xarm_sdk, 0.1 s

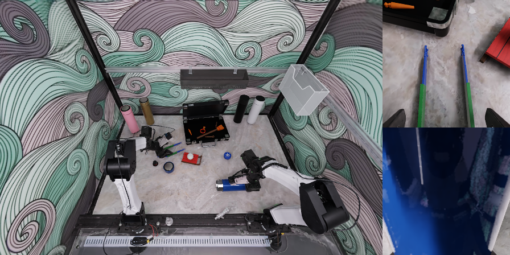R 180 -245 33, 1 -1 -100, 100 3 1, 65. L 408 202 44, 30 -66 -69, -91 -41 -1, 81. Camera -131 56 876, 65 0 -76, 0 -100 -1
right.set_servo_cartesian([179.9, -245.0, 32.7, 179.3, 0.8, 91.8])
right.set_gripper_position(557)
left.set_servo_cartesian([408.4, 201.8, 44.0, -179.4, -46.2, -66.2])
left.set_gripper_position(693)

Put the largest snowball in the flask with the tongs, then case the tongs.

right.set_servo_cartesian([178.8, -239.3, 32.7, 179.7, -0.7, 91.8])
right.set_gripper_position(426)
left.set_servo_cartesian([411.0, 197.4, 24.6, -180.3, -44.9, -64.6])
left.set_gripper_position(695)
